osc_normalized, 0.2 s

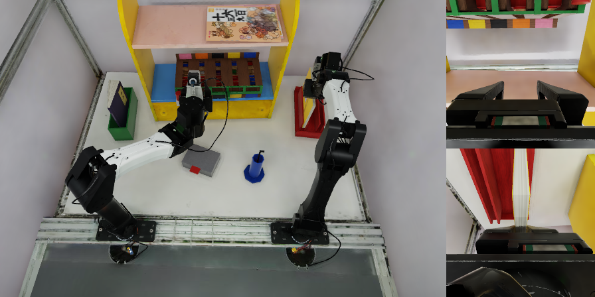R 516 -379 166, 55 -5 -84, 10 99 1, 11. L 409 58 312, 100 0 -3, 0 100 1, 46. Camera -198 -24 969, 49 -1 -87, 1 -100 1

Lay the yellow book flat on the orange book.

[-0.037, 0.007, 0.263, -0.018, -0.034, 0.014, 1.00, 0.000, 0.000, 0.000, 0.000, 0.000, 0.000, 0.00]
